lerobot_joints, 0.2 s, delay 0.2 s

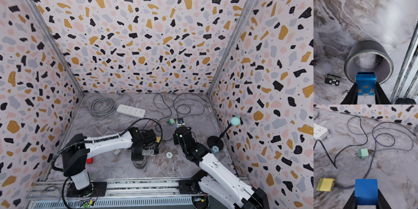R joints 32 48 32 -22 22 13, 266 -217 170, 82 3 -57, 12 -99 12, 29. L joints -61 103 76 -65 0 28, 151 29 82, -1 3 -100, -100 -1 1, 27. Camera -135 -52 887, 65 -4 -76, -3 -100 3
{"right_j1.pos": 32.2, "right_j2.pos": 47.8, "right_j3.pos": 32.2, "right_j4.pos": -22.2, "right_j5.pos": 22.4, "right_j6.pos": 13.1, "right_grip.pos": 30, "left_j1.pos": -61.4, "left_j2.pos": 102.7, "left_j3.pos": 76.1, "left_j4.pos": -65.2, "left_j5.pos": 0.2, "left_j6.pos": 28.0, "left_grip.pos": 28}

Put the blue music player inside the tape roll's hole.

{"right_j1.pos": 32.2, "right_j2.pos": 47.8, "right_j3.pos": 32.2, "right_j4.pos": -22.2, "right_j5.pos": 22.4, "right_j6.pos": 13.1, "right_grip.pos": 25, "left_j1.pos": -61.5, "left_j2.pos": 102.5, "left_j3.pos": 76.4, "left_j4.pos": -64.1, "left_j5.pos": 0.9, "left_j6.pos": 26.9, "left_grip.pos": 24}
